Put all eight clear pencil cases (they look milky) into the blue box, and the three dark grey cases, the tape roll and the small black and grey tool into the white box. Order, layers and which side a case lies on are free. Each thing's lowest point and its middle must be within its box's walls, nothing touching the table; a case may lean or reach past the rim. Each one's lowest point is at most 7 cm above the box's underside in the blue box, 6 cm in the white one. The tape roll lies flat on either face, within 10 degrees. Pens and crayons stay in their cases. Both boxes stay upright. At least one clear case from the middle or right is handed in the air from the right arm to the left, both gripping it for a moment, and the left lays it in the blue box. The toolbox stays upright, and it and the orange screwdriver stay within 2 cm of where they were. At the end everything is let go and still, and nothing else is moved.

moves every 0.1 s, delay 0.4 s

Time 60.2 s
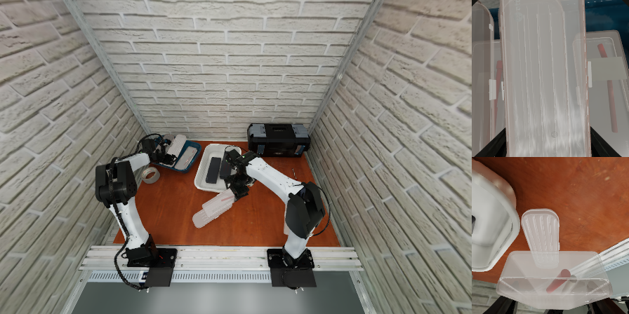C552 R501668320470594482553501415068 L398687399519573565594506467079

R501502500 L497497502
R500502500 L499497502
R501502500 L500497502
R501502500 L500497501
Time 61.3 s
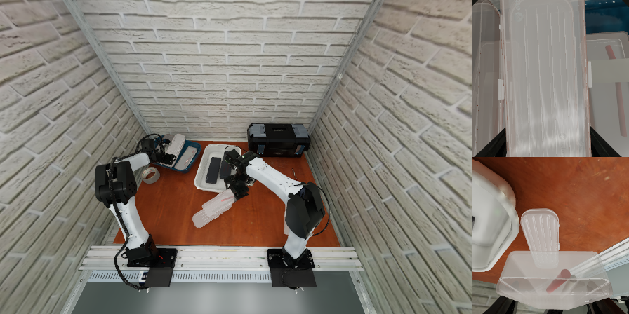C552 R501668320471594482554500416068 L396687400516572567595507469079

L500498501
L500498501
L501498501
L500498501
L500498501
L500498501
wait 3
L501503499500500500514
L501506497499500499509
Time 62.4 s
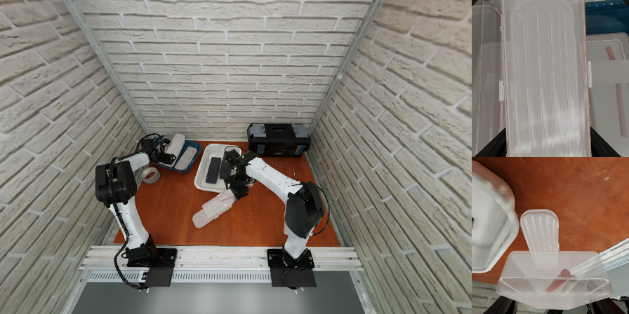C552 R501668320471594481554500416068 L396687400516572567595507469079

L501503499500500500507
L501500499
L501492497
L501483496
L503467493
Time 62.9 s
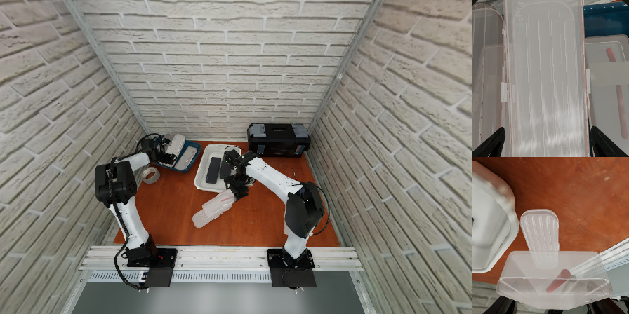C552 R501668320471594481554500416068 L396686401516571568595508469088

L505453490
L515449478497503499500
L526452468497506499500
L543469451496510499500
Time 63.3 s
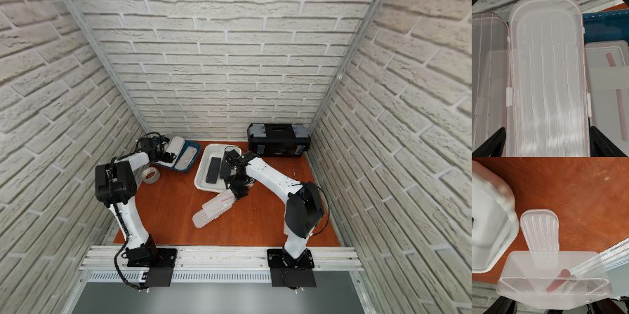C552 R501668320471594481554500416068 L395684402516571569595508469088

L556487439495513498500
L567502428492516498506
L568504426492516498506
L564500425493515498500
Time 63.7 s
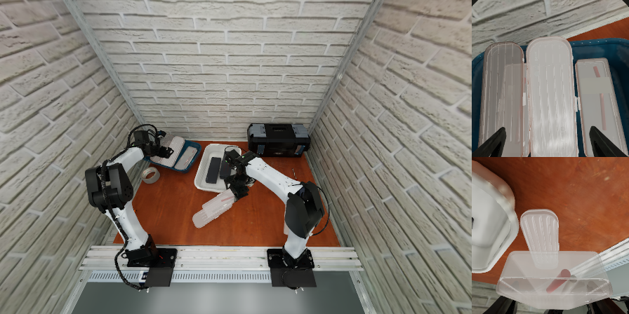C552 R501668320471594481554500416068 L397668399516569570595510469088

L562497424493514498500
L560497424493514499500
L559498424493513499500
L556501424492512499500
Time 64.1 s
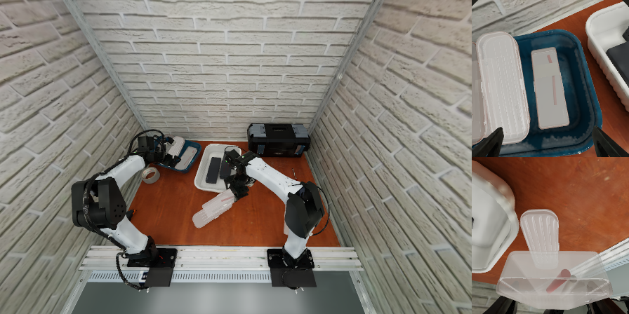C552 R501668320471594481554500416068 L416666379526572564589507456093

L553503424491510500500
L550503425491509501500
L548504425490509502500
L545503427491508502500
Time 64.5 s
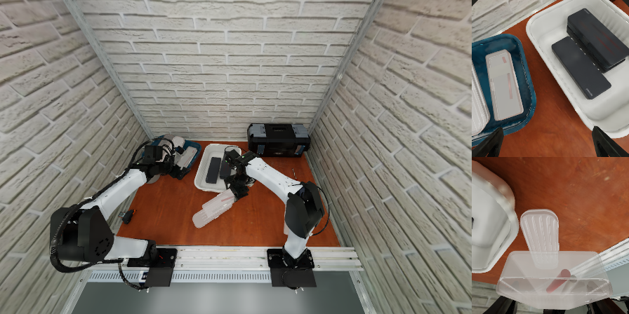C552 R501668320471594481554500416068 L437661359538572559580506441093

L543503429492507502500
L542503433492506502500
L540503437493506502500
L530513450493504503500
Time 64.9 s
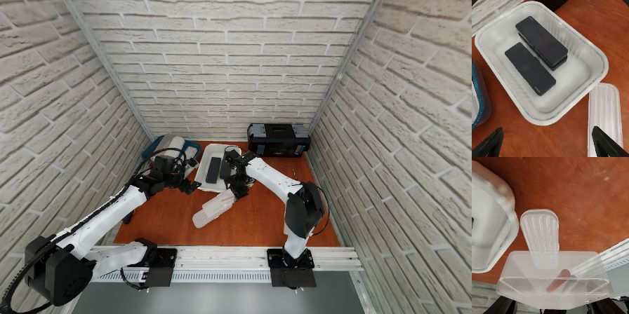C552 R501668320471594481554500416068 L459656337548572550569504428093

L522519463494502504500
L507521480496499504500
L498523491497497504500
L494520497498497504500
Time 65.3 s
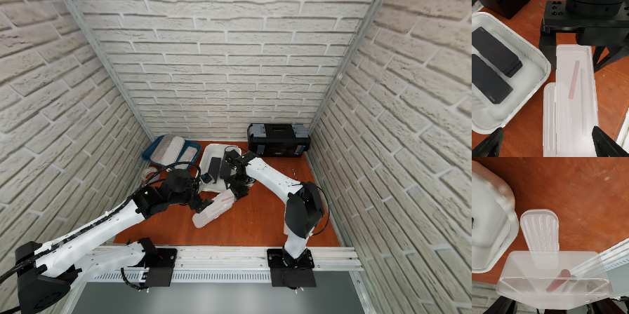C552 R501668320471594481554500416068 L480653313558572537555499416093

L495514497499498504500
L496510498499499503500
L496511497499499503500
L496511497499499503500
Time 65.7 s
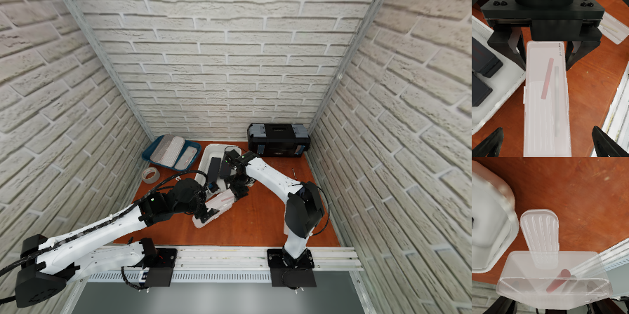C552 R501668320471594481554500416068 L482656309557574535555497416093

L496511497499499503500
L496510497499499503500
L497507498
L497504499
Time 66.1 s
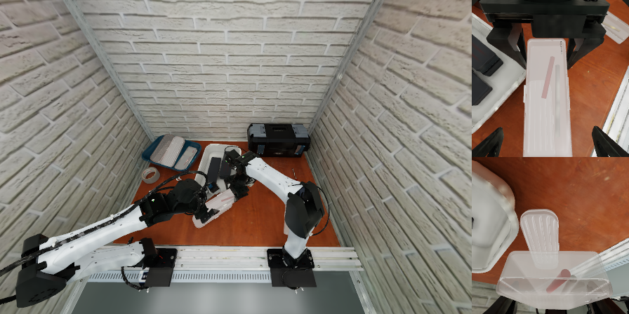C552 R501668320471594481554500416068 L482656309557574535555497417093

L498502499
L499501499
hold
hold
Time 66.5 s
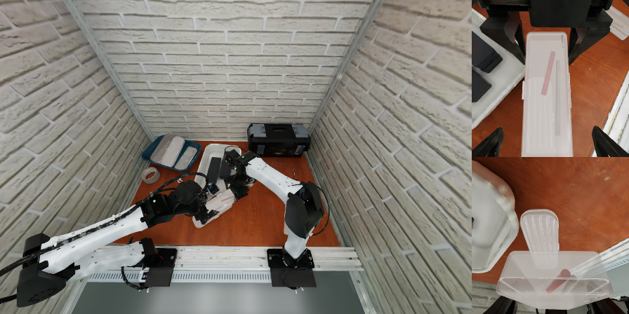C552 R501668320471594481554500416068 L482658309556575535556498417093

L502503502
L504506504501500499500
L508515507
L512521509
L514523511
L515521512502500497500
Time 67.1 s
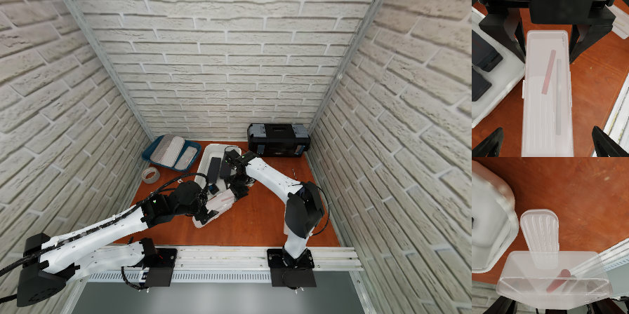C552 R501668320471594481554500416068 L482659309555576535556498417093

L513514510502500496500
L510509508502500497500
L508499506502500497460
L508493506502500497460
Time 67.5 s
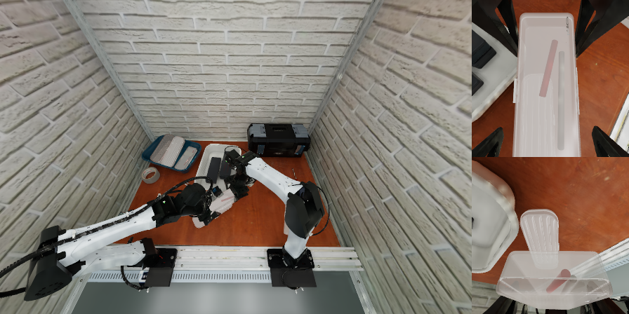C552 R501668320471594481554500416068 L483668310553578534556498417093

L506492505501500498470
L506492504501500498477
L506492504501500498477
L506492504501500497477
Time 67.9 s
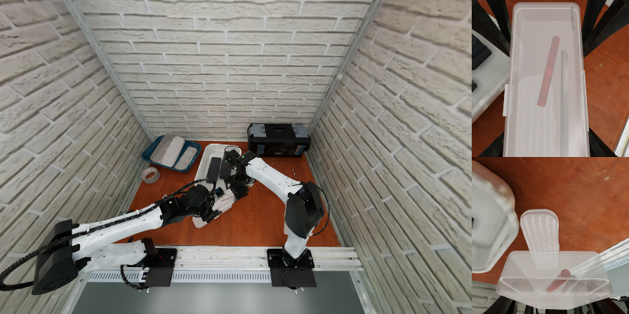C552 R501668320471594481554500416068 L485672311554577534556498417071

L506492504
L506492504
L505493504
L505493504
L504493504
L504493504
R499501499499500500526 L505494503
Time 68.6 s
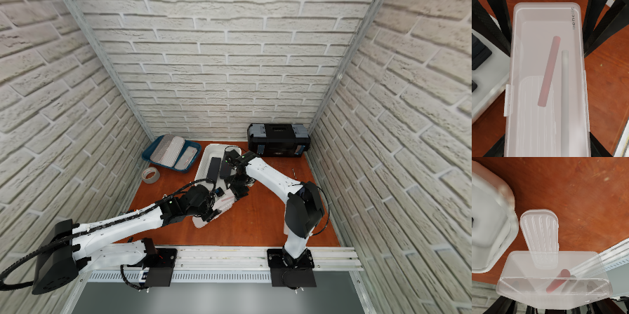C552 R502668320471594481554500416068 L485672311553577534556498417068

R500503499499500499526 L506495503
R499501499499500500521 L505495502
R500499501 L499500499
R508496505 L489507492499501503490
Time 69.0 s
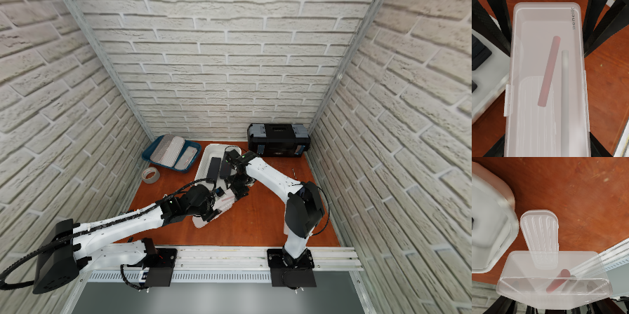C552 R502669320471594481554500416070 L486672311553577534556498417068

R516494509500499500500 L482509488498501503490
R532491517500498499500 L470512480498502504490
R544489524500496499500 L458516471497502505490
R559492520501491499500 L448519474496502506490
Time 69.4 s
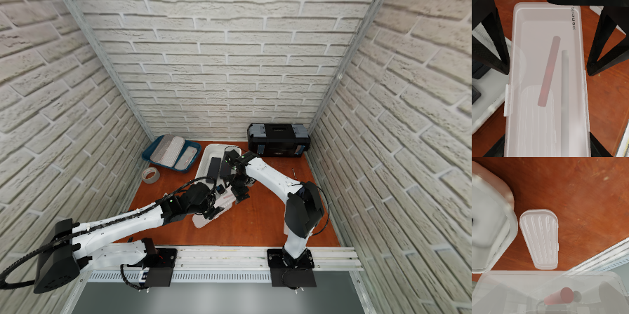C552 R501668320471594481553500415093 L488669313556574537556498417068

R568498510502485498500 L443520481495503507490
R577510494503477496500 L444516507495500507490
R581517483505471495500 L447515525495498507490
R585520476507466495495 L451514543495495506490
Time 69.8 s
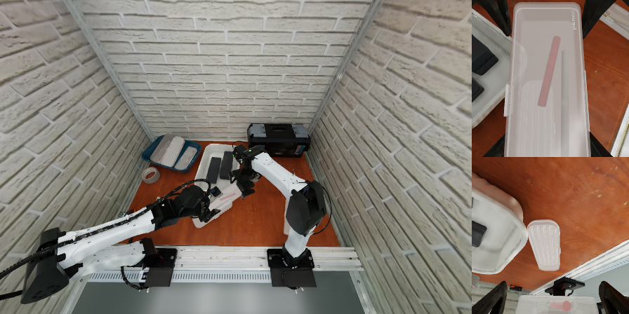C552 R510665327470594483552501415093 L483667310558572538556498417068

R586520477508464495495 L456508553496494505490
R587522478508463495500 L459503557497493503490
R587524479508462495500 L460502558497492502490
R585526479508462495500 L460502558497491502490
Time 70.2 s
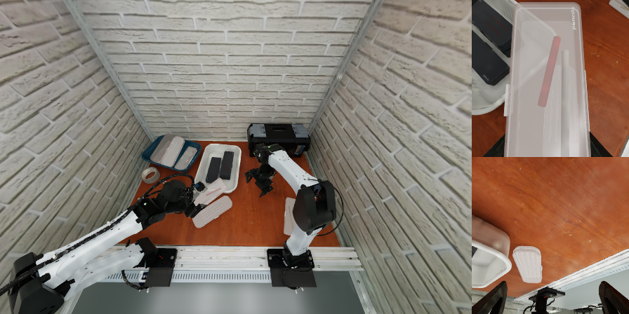C552 R533670328476595479564499423092 L465667318553573543565498424068

R584526479507462495500 L460503559497490501490
R570526483506467496500 L460503559497489501490
R556526487505472497500 L460504559496488501490
R533519492504479498500 L460504558495487501490
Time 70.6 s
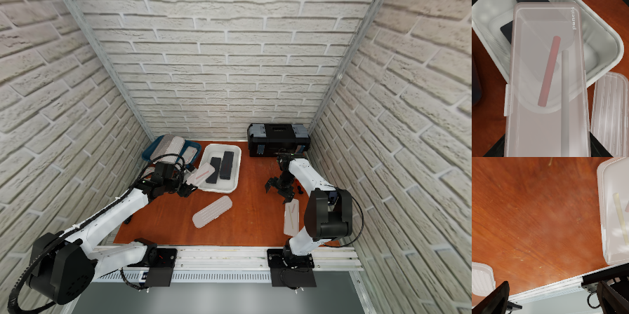C552 R560678321486596477582499442088 L449667341543576549577498436068

R517514496503486499500 L459505558494486501490
R507508498501491500500 L457507555493485501490
R504505497500494500500 L457511553492484501490
R502504495499496500500 L464519543493487501490
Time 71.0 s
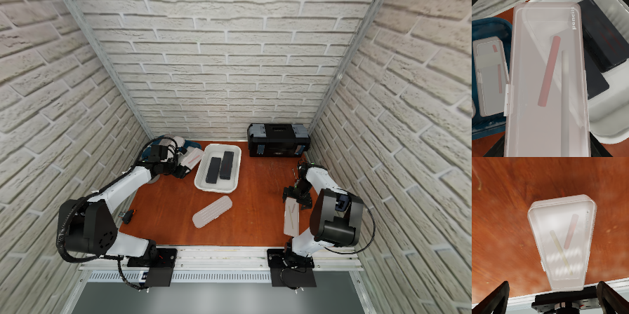C552 R581686315493597478593498462088 L435665365534576555586499449068

R502504494499497500500 L471527535494489500490
R502503494 L483546513493494500490
R502503493 L491559500492497500490
R501502494 L496563491493499500490
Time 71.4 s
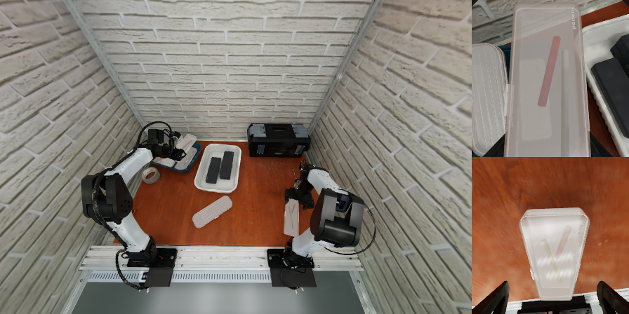C552 R584688316496598481596498470088 L421663392523575562593500464068

R501501496 L497564489494499500490
R501500498 L497554490495499501490
L497543492497499501490
L497528493
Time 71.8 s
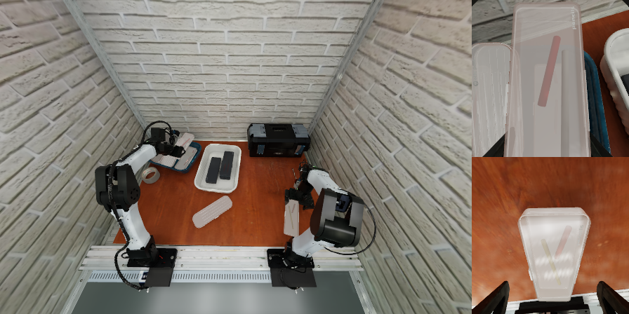C552 R584689315496598480596498473088 L418674397521577561595499468068

L498520493
L498517491496500501490
L498519489495500500490
L498520487494500500490
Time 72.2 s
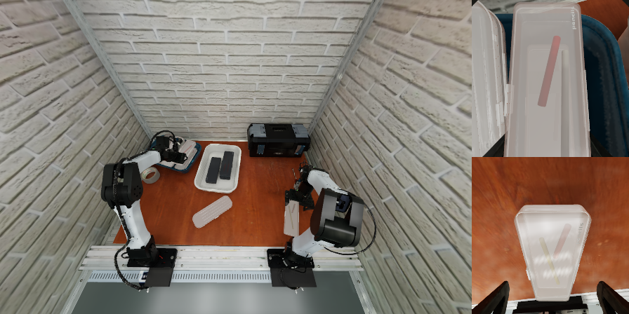C552 R584689314496598479596498473088 L417685397521577560595498469068

L498520487494500500490
L498519488494500500490
L498514491495500500490
L498507494
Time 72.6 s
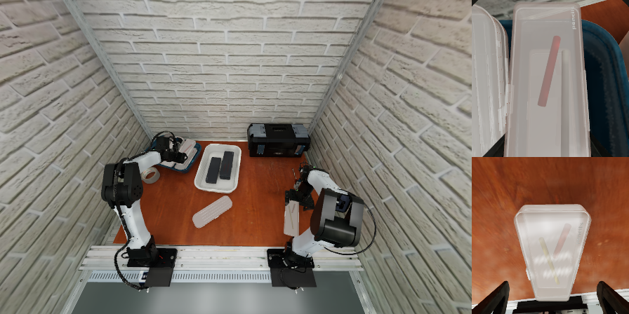C552 R584689314496598479596498473088 L417685398521576562595499469068

L498502496
L499501496
L500501497
L500500498
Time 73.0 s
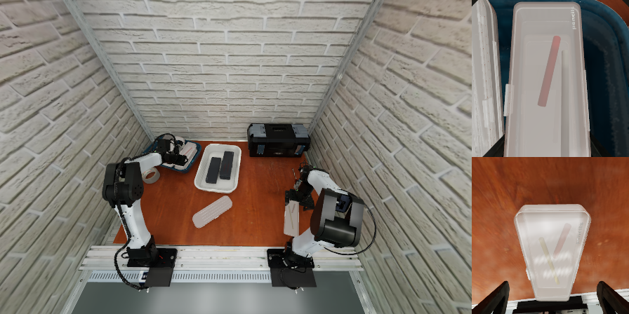C552 R584689314496598479596498473088 L417689395521578559595498469068

hold
L500498500
L500497501
L500497501
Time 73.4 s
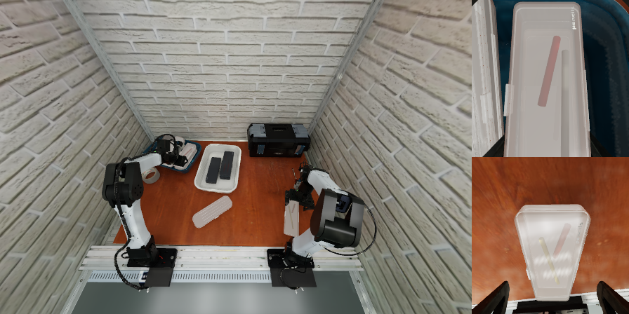C552 R584689314497598480596498473088 L417690394521579557595497470068

L500497501
L500497501
L500497501
L500497501
L500497501
L500498501
L500498501
L500498501
L501497501
L500498501
L501500500501500500514
L501503499500500500512
L501500500501500500510
L500498501
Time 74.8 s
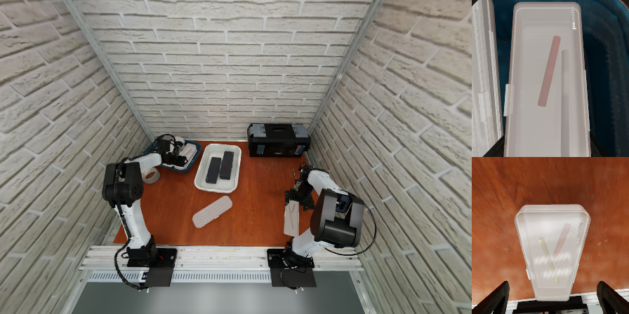C552 R584689314497598480596498473088 L417691394521580557595497470068

L500488500
L501478499
L501460498
L502442498
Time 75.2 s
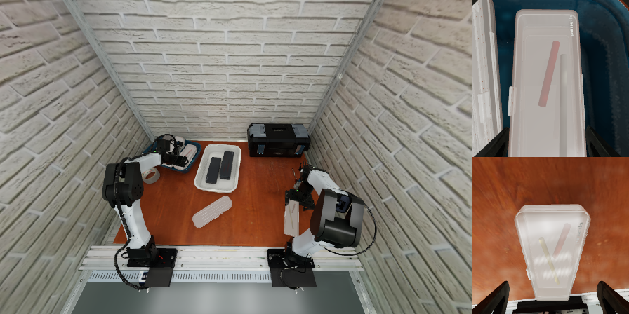C552 R584689314497598480596498473088 L417690394521579557595497470080

L510442485
L519453470500499500500
L532474448498499500500
L543491435497499500500
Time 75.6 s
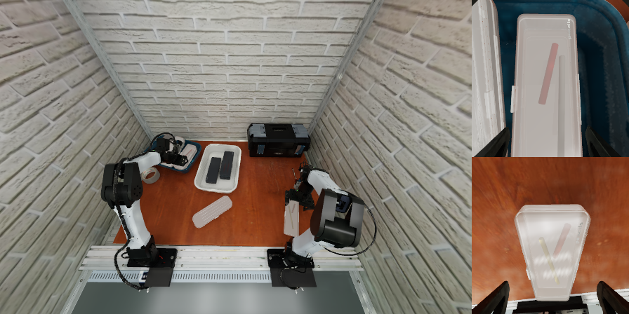C552 R584689314497598480596498473088 L417686394521580557595497470080

L550503426496503500514
L549503427498506500514
L546503429500511500508
L546505429501516500500
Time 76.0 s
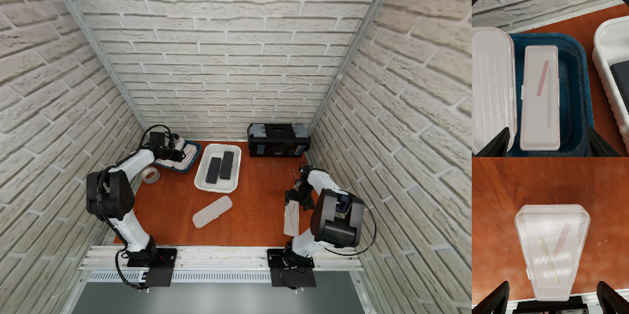C552 R584689314497598480596498473088 L424669382521578560595499469080

L546508429501519500500
L546510428500520500500
L546512430501521500500
L546515432501521500500
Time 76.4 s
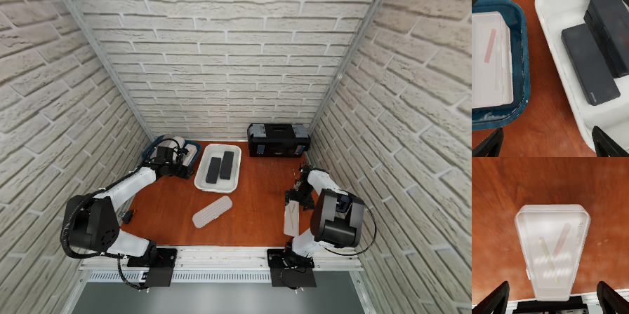C552 R584689314497598480596498473088 L440671357528579554590498457093

L544522434501520499500
L542526437501519499500
L533530448501515500500
L527530460500511500500
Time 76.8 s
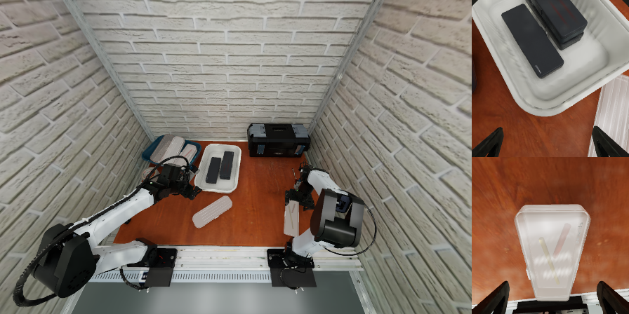C552 R584689314497598480596498473088 L454673335539579548579498438093

L516523479500505500500
L509516492
L504509500
L502506501
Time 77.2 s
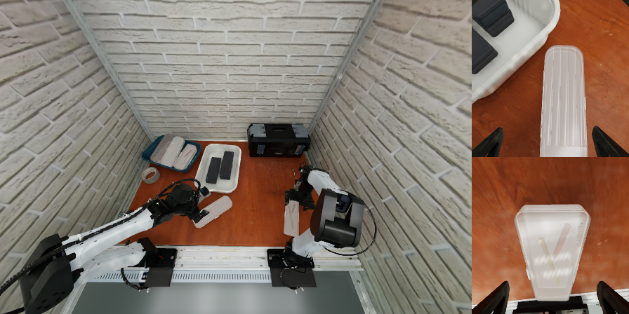C552 R584689314497598480596498473088 L469683311550579534559498419093

L501505500
L501506499
L500507498
L500507498
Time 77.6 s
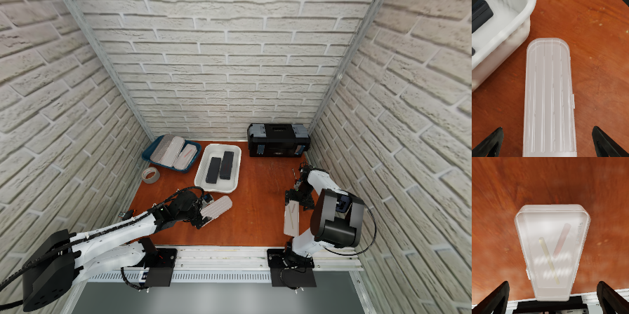C552 R584689314497598480596498473088 L471686310551579534558498418093

L500506498
L500503499
hold
hold
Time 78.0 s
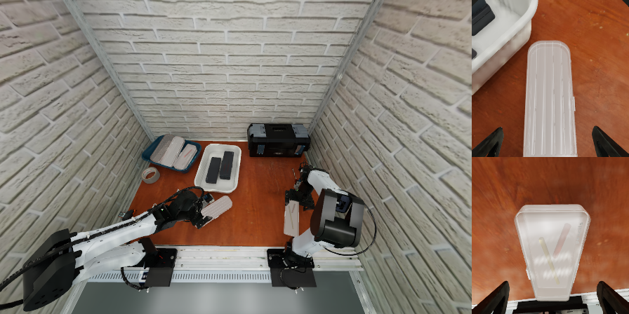C552 R584689314497598480596498473088 L471686310551578535558498419093

hold
hold
R501504502
R501509504501500500500
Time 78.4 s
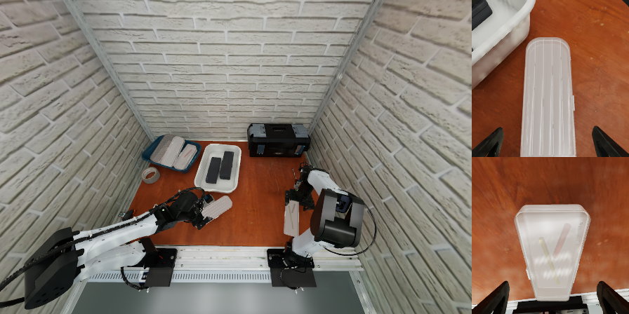C552 R584689314497598480596498473088 L471687310551579535559498419093

R501518505 L501504500
R501527504 L501507502501500499500
R501532502 L501516502
R501533501 L502521503502500498500
R500527501 L502524504502500498500
R501521502499501500500 L503524505503500498500
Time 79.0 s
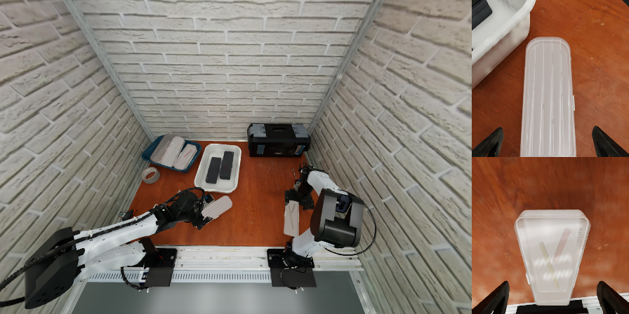C552 R584691315497598482596498473088 L471688310550579534559498419093

R501515502 L504516506503500497500
R500512501 L504510506503500497500
R500500500500500500500 L500500500500500500500
R500500500 L500500500
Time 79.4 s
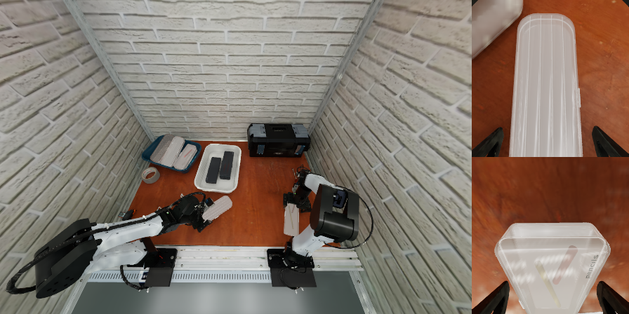C552 R584698315497598481596498473088 L470697308549581533559497419093

L498500498
L498500498
L498500498
L498500498
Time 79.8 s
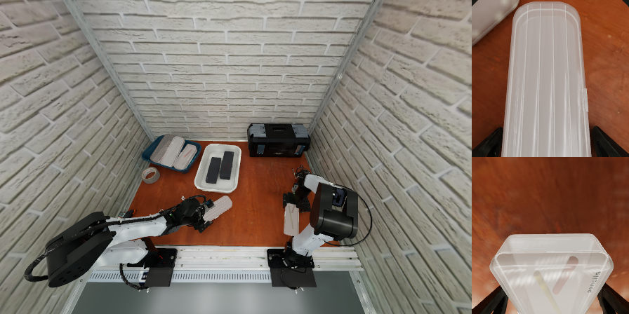C552 R584700316497598482596498472088 L470701309549580534559498419093

L498500498
L498500498
L498500498
hold
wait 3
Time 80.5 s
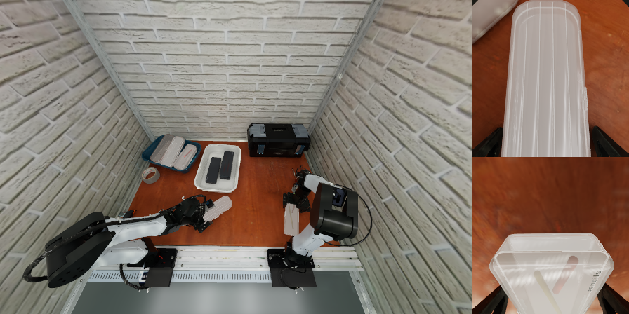C552 R584700315497598481596498472088 L470701309549581533559498419093

R500502501500500500460 L500500500500500499460
R500503501500500500460 L500500500500500499460
R500503500500500500475 L501501499500500499476
R500503501500500500477 L501500499500500499476
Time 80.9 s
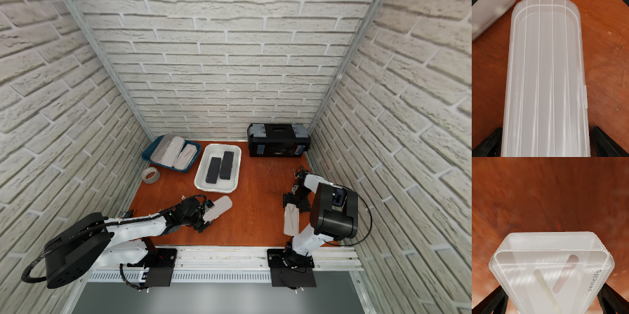C552 R584700315497598481596498472088 L470701308548581533559498419093

R500503500500500500477 L501500499500500499476
R500503500500500500477
R500503500
R500503500
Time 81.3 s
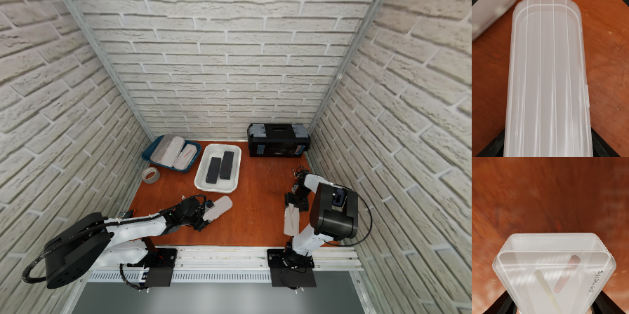C552 R584700315497598481596498472068 L470701308548581533559498419078

R500503500
R500503500
R500503501
R500503500
R500496500 L496500497500501501490
R499488498500501500490 L492500494
R490475500500504500490 L485497488498501502490
